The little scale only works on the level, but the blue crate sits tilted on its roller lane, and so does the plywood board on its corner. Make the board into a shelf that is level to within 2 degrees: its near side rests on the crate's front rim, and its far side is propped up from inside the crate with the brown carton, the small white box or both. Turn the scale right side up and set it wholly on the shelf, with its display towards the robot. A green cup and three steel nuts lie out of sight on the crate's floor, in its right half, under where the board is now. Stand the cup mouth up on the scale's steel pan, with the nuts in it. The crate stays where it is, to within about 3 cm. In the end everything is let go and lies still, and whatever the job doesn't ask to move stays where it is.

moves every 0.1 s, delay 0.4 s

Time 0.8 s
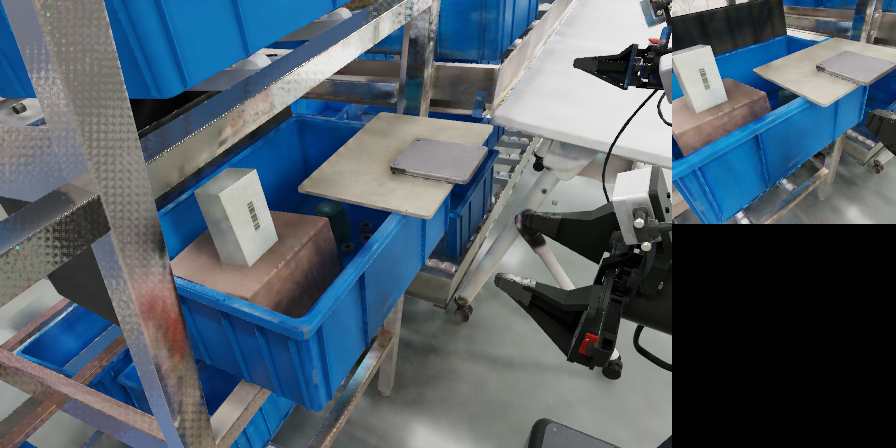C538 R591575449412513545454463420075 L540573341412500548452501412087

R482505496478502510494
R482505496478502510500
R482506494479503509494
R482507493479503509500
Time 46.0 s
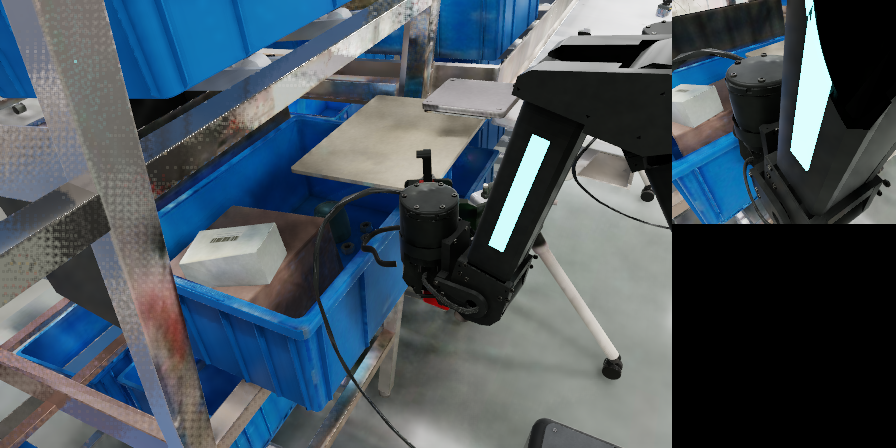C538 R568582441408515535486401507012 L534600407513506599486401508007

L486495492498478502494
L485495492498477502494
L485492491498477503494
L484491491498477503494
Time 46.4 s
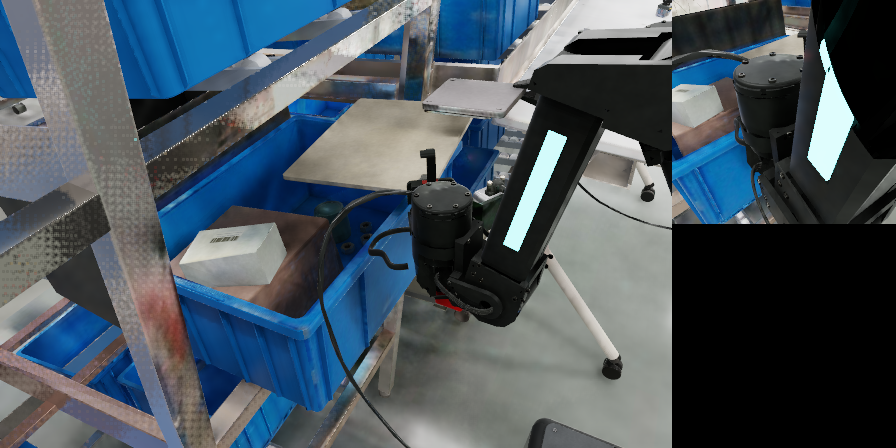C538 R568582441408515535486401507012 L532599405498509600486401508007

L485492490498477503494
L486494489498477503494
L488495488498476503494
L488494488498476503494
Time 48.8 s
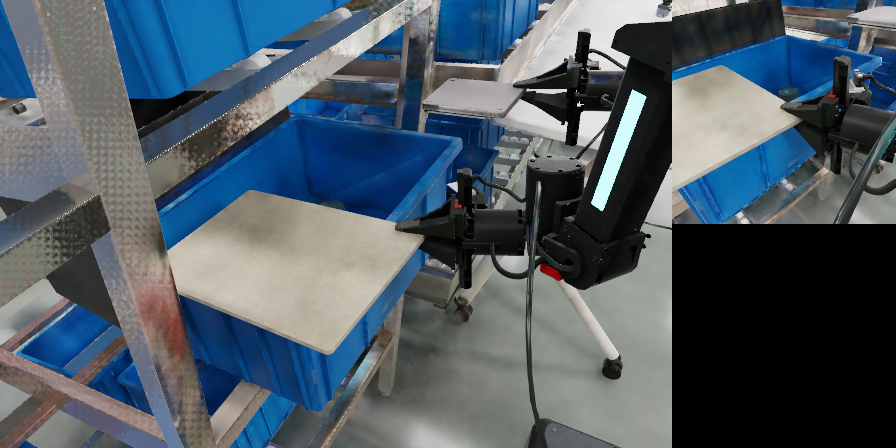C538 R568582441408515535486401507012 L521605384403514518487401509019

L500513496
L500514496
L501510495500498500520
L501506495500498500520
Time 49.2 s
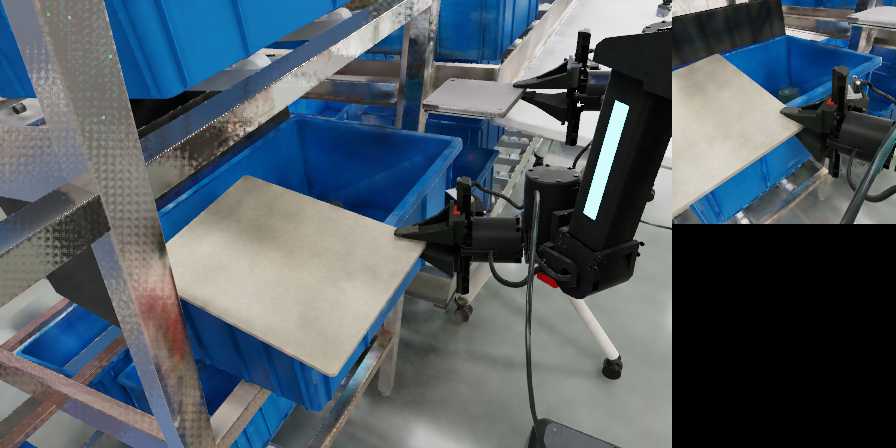C538 R568582441408515535486401507012 L521609384403514518487401509013

L500504495500498500512
L501504495
L501505495498498499500
L501504496
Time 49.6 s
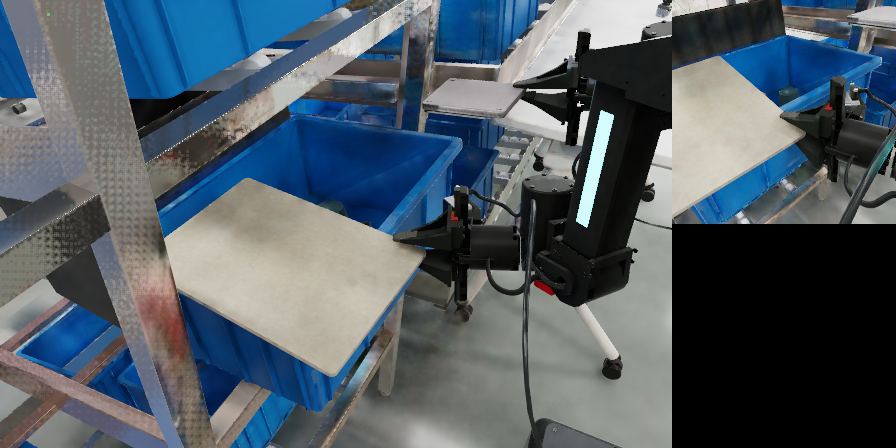C538 R568582441408515535486401507012 L521611384403514518488401508031

L501503498
L501502493501502499500
L502502488503504498500
L503499484505507497500
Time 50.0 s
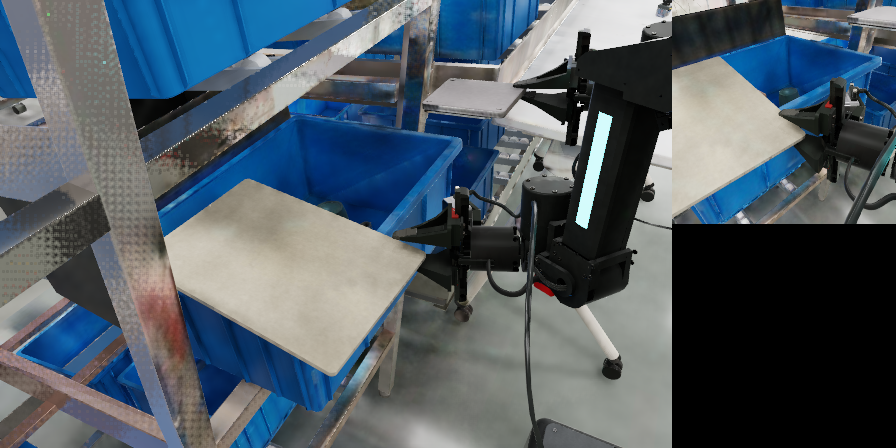C538 R568582441408515535486401507012 L521612383402514516487401509032

L504496485505509497500
L507495483504510496507
L510494481502511496507
L511485484505511495506
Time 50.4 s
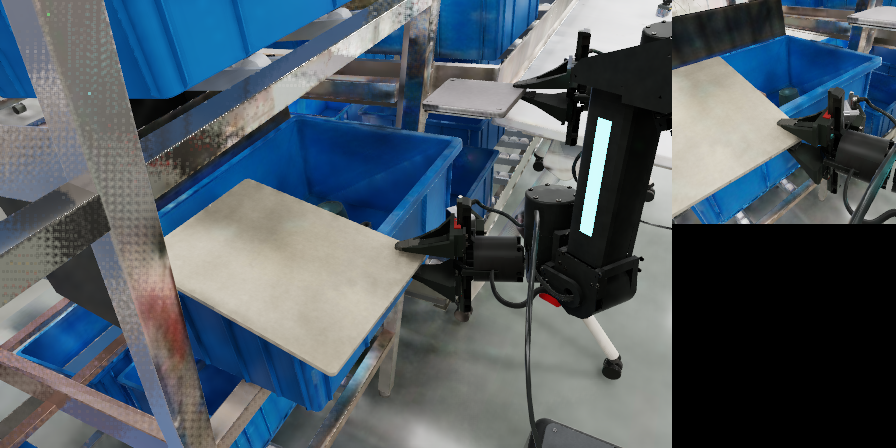C538 R568582441408515535486401507012 L522613379403517520485402509032

L511477488508511494500
L509469498513510493500
L507469505515509492500
L506473516517509492500
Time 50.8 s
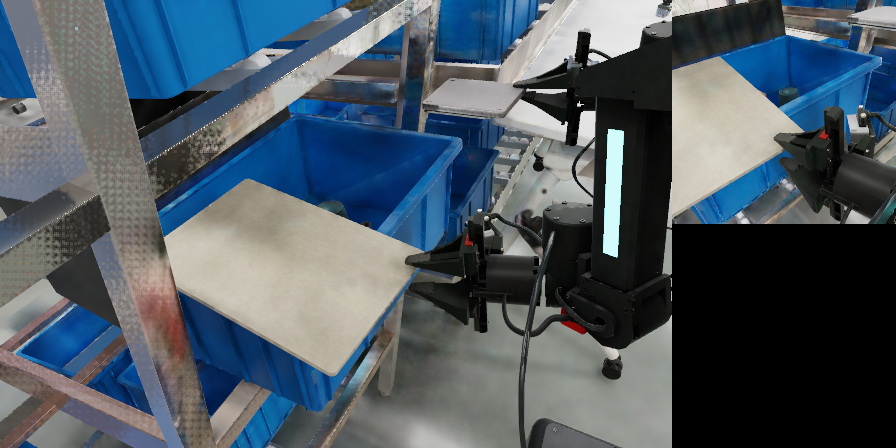C538 R568582441408515535486401507012 L525611370408522531479402507039

L506478523517508491500
L505483531516508492500
L505486537515507493500
L504490532511506494500
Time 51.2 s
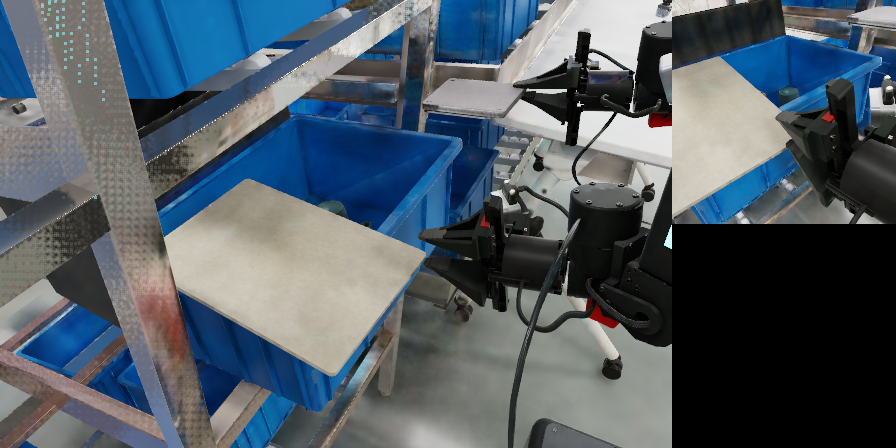C538 R568582441408515535486401507012 L528597371413520545473404490040

L504489532512505495500
L503489535513505495500
L503488533513505496500
L503486533513505496500
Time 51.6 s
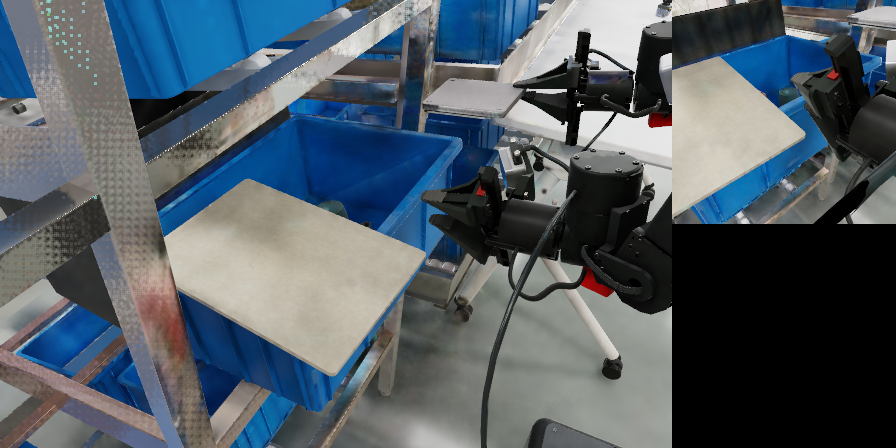C538 R568582441408515535486401507012 L529591383419518555464410476040

L503485536514506495500
L503487532512506496500
L503490527510505496500
L503491526509504497500
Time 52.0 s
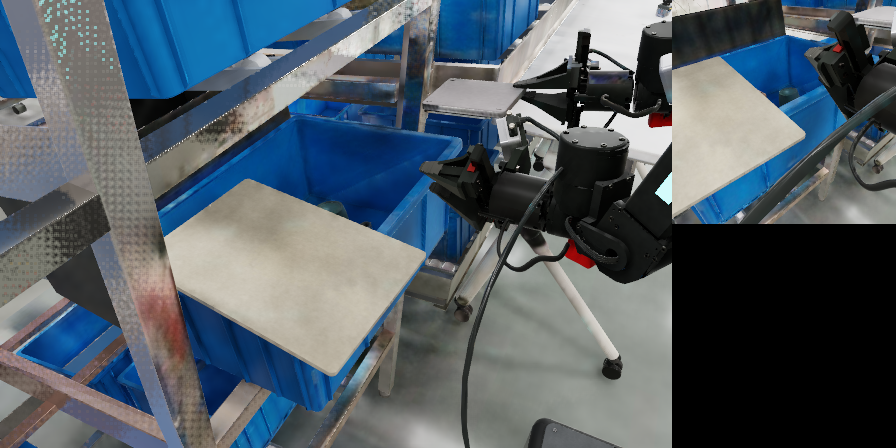C538 R568582441408515535486401507012 L530587396423513562457418463040

L502492518514502491500
L502496508518501485500
L501497502528499475500
L500497502536498468500
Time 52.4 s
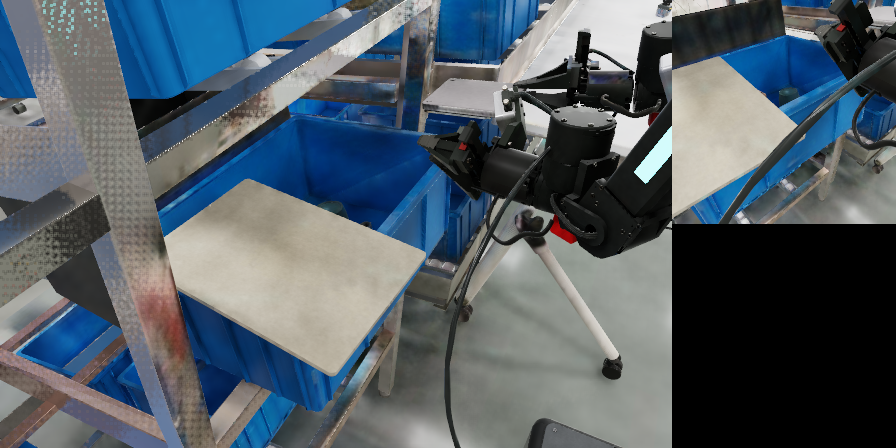C538 R568582441408515535486401507012 L531584406426509567452424456040

R490500498501500501490 L500497501540497463500
R480501495501499502490 L500497501542497462500
R469498493501498503490 L500498501539498465500
R464496491502497504490 L499498501535498468500
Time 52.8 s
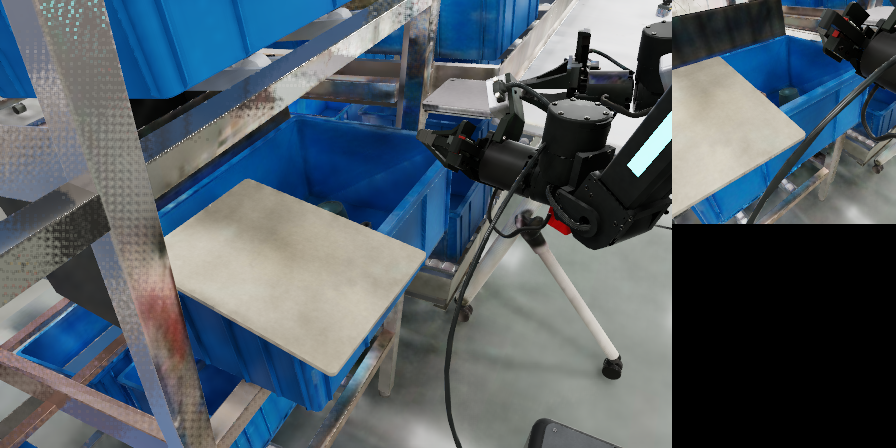C538 R568582441408515535486401507012 L531584407427508568436456437040

R468496493502498503490 L500498501528499474500
R469499492502498503490 L500498501527499475500
R466500492501499503490 L500499501527499474500
R467500492501498503490 L500499501526498475500
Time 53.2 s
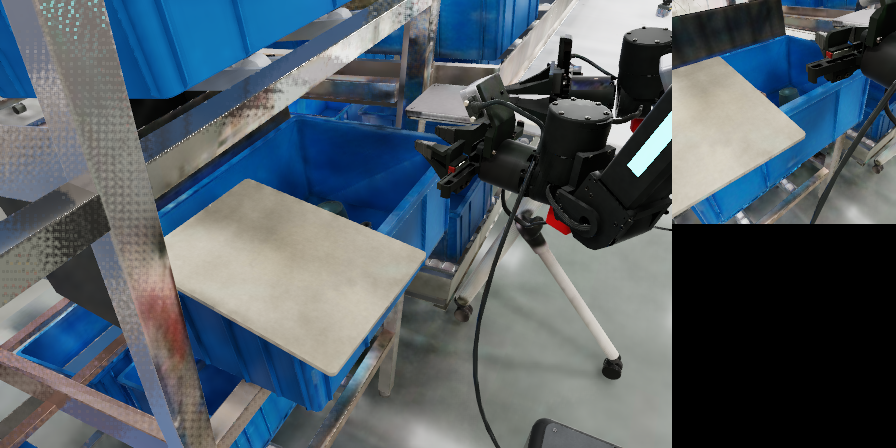C538 R558583439406514533488401506012 L531583407427507568434519427040

R470499492501498502490 L500500501525498477500
R473500493502499502490 L500500501522499479500
R477502494 L500499501520499482500
R482503496501499500490 L500499501516499485500
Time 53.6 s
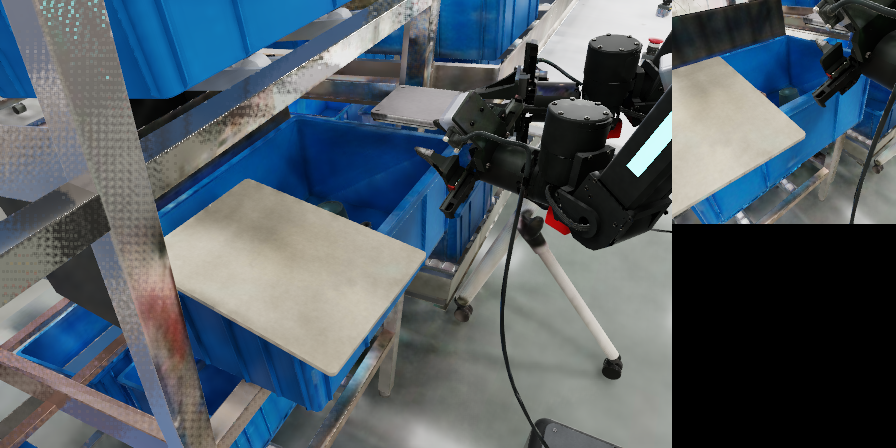C538 R546583435405510530490401504012 L531583407427507568450561439040

R486501498 L500499500512499489500
R488502497501499500490 L500499500512500489500
R490504496 L500499500512500488500
R492503497 L500499501513499488500
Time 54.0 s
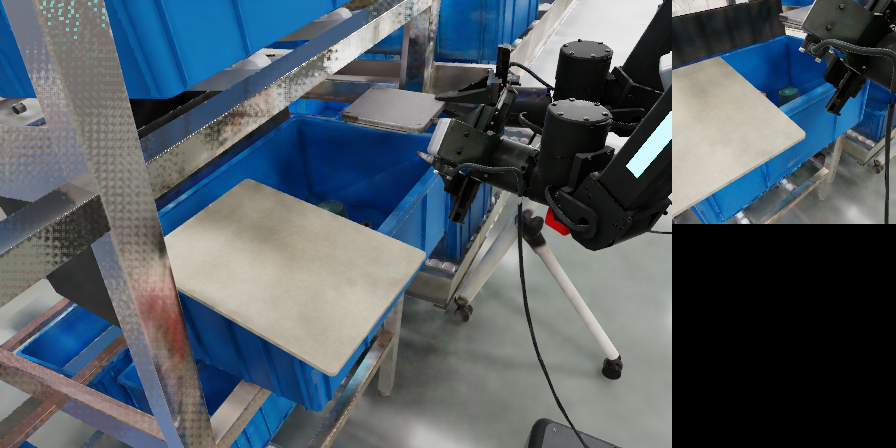C538 R537583433405508529493400503012 L530583407427507568469585457040

R492501497 L500499501512499489500
R492502498501499500490 L500500501511500490500
R492504498 L499498501511500490500
R493504498 L500498501509500492500
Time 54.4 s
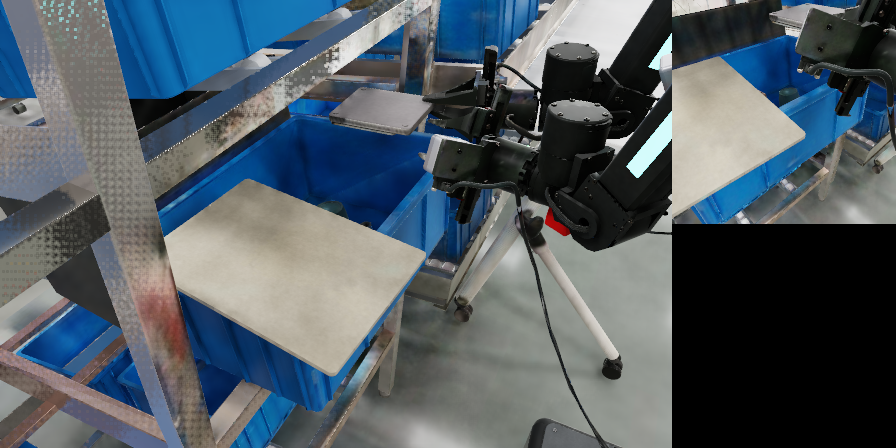C538 R533583432404507528493400502012 L530583407427507568482594471040

R496501498 L500499501512499489500
R498502498 L500499501516499485500
R499503498 L500499501511500489500
R499503499 L500499501505500496500
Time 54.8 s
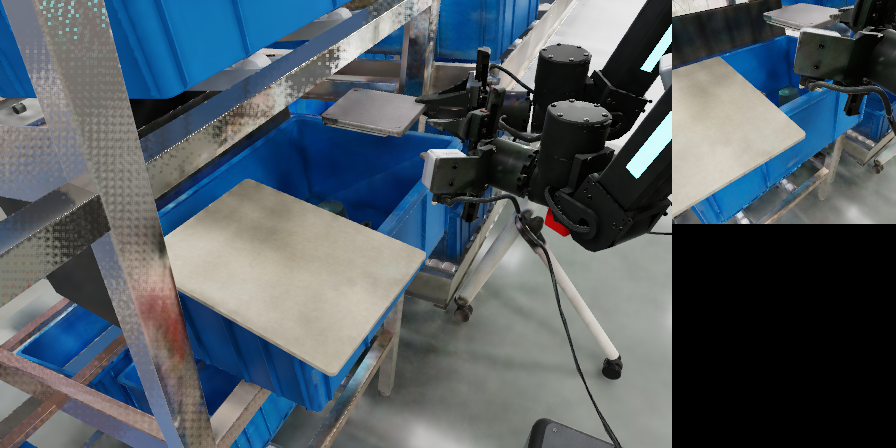C538 R530583432404506528494400502012 L530583407427507568495599484040

R499503499
R499502499
R499502499
hold
